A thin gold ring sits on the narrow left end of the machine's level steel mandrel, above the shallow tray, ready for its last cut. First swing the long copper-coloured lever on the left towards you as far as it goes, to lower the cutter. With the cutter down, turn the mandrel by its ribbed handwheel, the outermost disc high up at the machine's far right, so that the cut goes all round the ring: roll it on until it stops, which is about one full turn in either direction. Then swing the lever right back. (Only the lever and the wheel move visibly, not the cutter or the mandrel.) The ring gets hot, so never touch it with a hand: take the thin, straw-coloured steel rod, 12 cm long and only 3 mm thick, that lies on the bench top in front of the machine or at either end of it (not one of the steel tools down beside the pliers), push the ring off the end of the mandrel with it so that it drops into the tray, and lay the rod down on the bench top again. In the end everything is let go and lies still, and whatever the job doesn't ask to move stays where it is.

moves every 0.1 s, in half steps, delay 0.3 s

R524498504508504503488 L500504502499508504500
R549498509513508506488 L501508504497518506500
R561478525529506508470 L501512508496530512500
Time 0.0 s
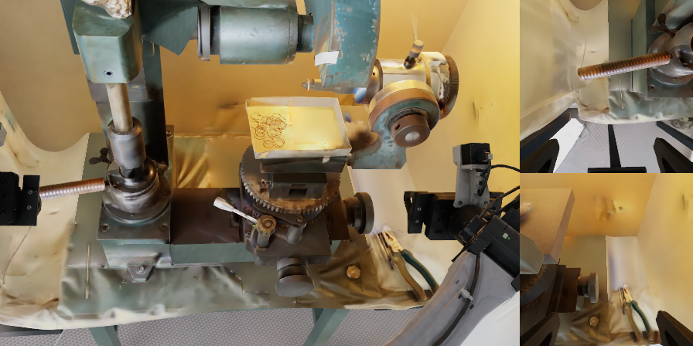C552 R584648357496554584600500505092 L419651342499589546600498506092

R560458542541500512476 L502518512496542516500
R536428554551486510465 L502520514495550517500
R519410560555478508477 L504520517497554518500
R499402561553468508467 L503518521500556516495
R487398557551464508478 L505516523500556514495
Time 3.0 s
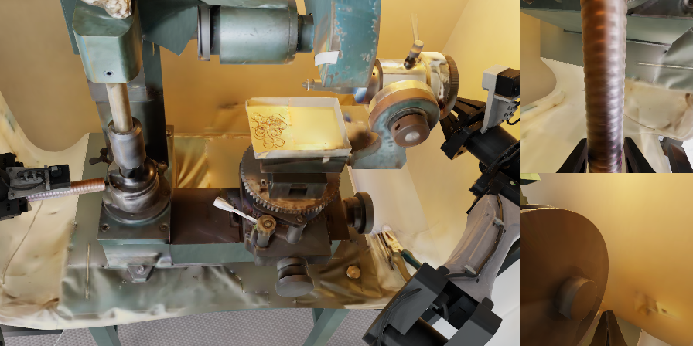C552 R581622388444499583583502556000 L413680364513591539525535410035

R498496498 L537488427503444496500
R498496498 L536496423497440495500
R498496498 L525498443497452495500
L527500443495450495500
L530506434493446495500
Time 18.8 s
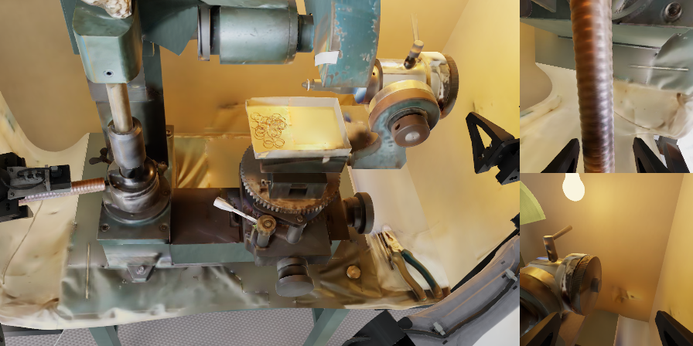C552 R591605364469499595595500531091 L414679363516592535522532408053

R508506503 L497488518510500500500
R508506503 L497488518510500500500
R508506503 L497488518510500500500
R508506503 L497488518510500500500
R508506503 L498490514508500499500
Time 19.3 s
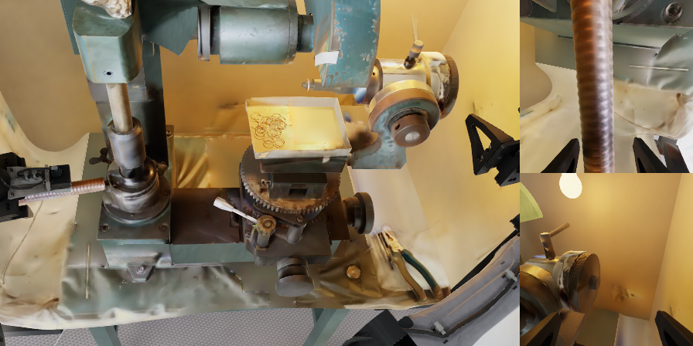C552 R591606364469499595595501531091 L414679363516592536522532408053

R508506503 L500492510506500499500
R506506503 L501492506
R504506501 L501494504
R504506501 L501494504
R502504500 L501494504
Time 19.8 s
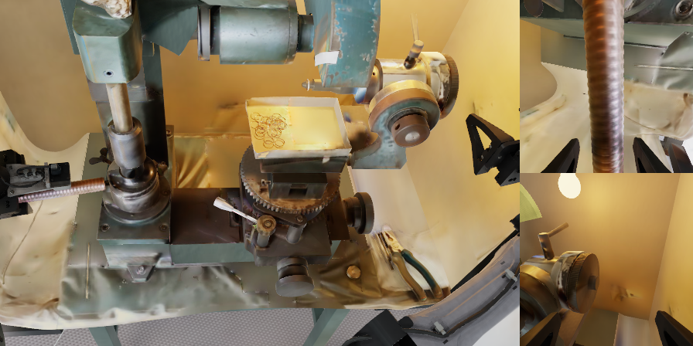C552 R592606364470499595595501530091 L414678365515591538521535409053

L501494504
L504494503
L501494504
L501494504
L503494505
L503494505
L501494504
L501494504
L504494503
L501480494
L498468488503498496500
L495444477
L493424469
L516430446501488496500
L540450423497480491500
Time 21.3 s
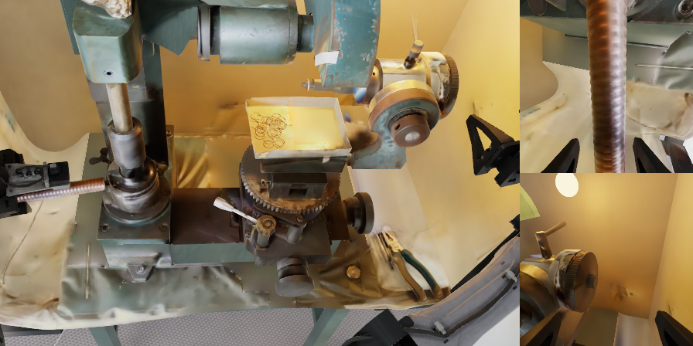C552 R592607364471500596596502529091 L413677365515591539522536409053

L548474422491478491500
L552508423490466488500
L549538429488456488500
L543556432490446488500
L530546450499442492500
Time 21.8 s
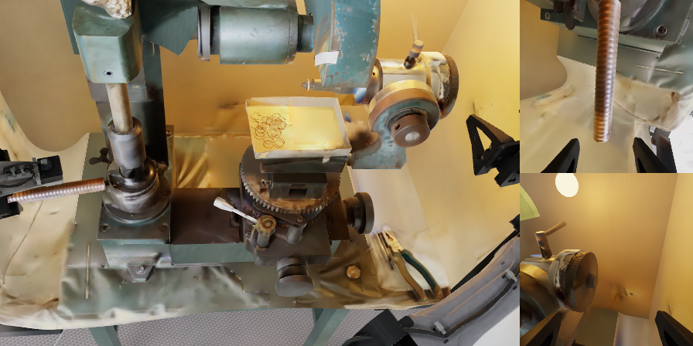C552 R592607364471500596596502529091 L416665356512588545531540414053

L515542470509438493495
L507544479511438492495
L500546488515438492495
L495544495517438493500
L492544501520438491500
